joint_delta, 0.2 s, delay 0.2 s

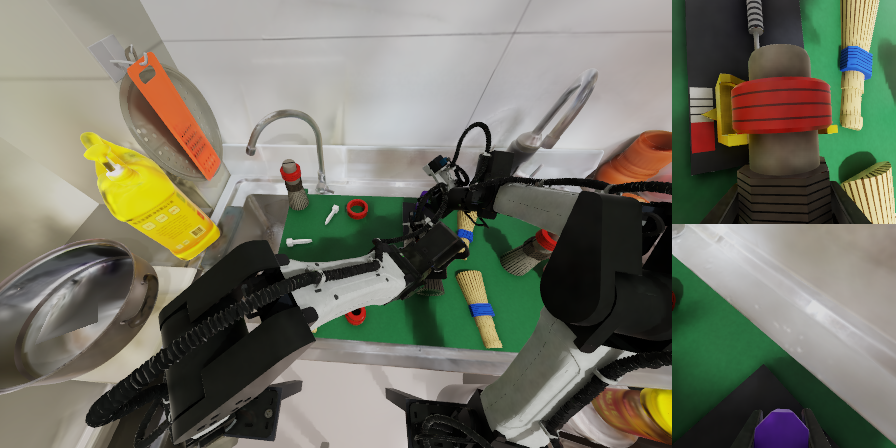R joints -9 120 80 -14 -36 -39, 513 -215 61, 57 50 -65, 66 -75 0, 24. L joints -55 118 77 -6 -8 -51, 322 -194 52, 49 -47 -73, -15 -87 46, 49. Camera 78 -2 556, 55 7 -83, 7 -100 -3

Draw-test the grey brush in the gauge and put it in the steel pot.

R500500500499500500476 L492498521408549503457
